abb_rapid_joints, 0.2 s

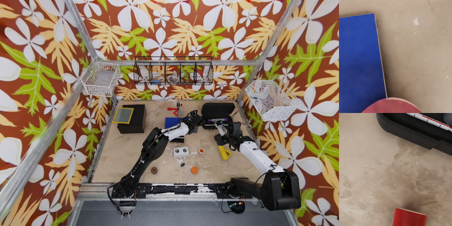R joints 4 69 41 -26 -5 -17, 309 -267 100, 56 13 -82, 36 -93 10, 54. L joints -49 136 110 -31 -20 -32, 425 -92 43, 58 -14 -80, -21 -98 2, 56. Camera -125 60 896, 63 1 -78, 0 -100 -1
T_ROB_R: MoveAbsJ [3.6,69.1,41.3,-26.5,-5.3,-16.7], vmax, fine, tool0;
T_ROB_R: g_MoveTo 53.9;
T_ROB_L: MoveAbsJ [-49.1,135.9,109.6,-31.5,-20.3,-31.5], vmax, fine, tool0;
T_ROB_L: g_MoveTo 55.8;

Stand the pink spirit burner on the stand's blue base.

T_ROB_R: MoveAbsJ [16.6,58.2,38.7,-44.1,-3.3,-15.5], vmax, fine, tool0;
T_ROB_R: g_MoveTo 54.4;
T_ROB_L: MoveAbsJ [-46.9,136.0,109.5,-32.5,-23.3,-34.1], vmax, fine, tool0;
T_ROB_L: g_MoveTo 45.2;
